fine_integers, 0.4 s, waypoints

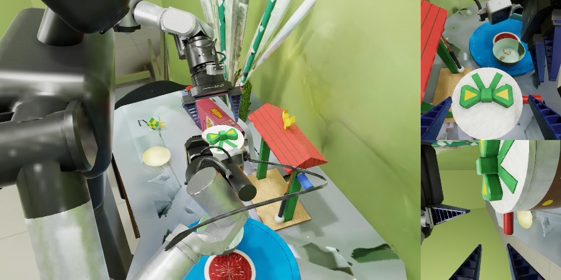R 238 31 245, -1 94 -35, 3 -35 -94, 35. L 325 91 274, 10 -81 -58, -99 -13 1, 103. Camera 169 -611 851, 14 73 -67, 98 -19 0
23765,3075,24548,-19254,-353,-168,3524,32529,9058,27406,17674,-15534,9055,10310

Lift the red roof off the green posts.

23740,3056,24547,-19251,-338,-162,3586,34610,8284,30376,17661,-15560,9052,6272
